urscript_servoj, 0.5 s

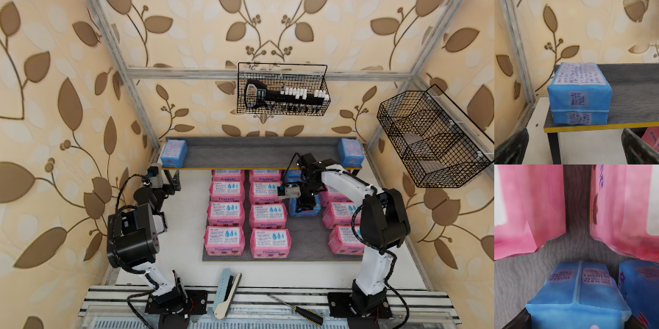R joints 21 111 86 -61 -13 -69, 342 -130 75, -1 25 -97, 100 2 -1, 59. L joints 23 98 30 68 25 0, 426 404 176, 100 -5 0, -5 -100 -1, 92. Camera -123 69 882, 64 1 -77, 1 -100 0
servoj([0.3696, 1.9375, 1.5093, -1.0569, -0.2329, -1.2027]) # right
rq_move(93) # right
servoj([0.4015, 1.7090, 0.5280, 1.1853, 0.4437, -0.0004]) # left
rq_move(3) # left

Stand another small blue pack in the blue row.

servoj([0.3686, 1.9279, 1.5009, -1.0453, -0.2334, -1.1973]) # right
rq_move(205) # right
servoj([0.3832, 1.7364, 0.5537, 1.1839, 0.4332, -0.0067]) # left
rq_move(0) # left
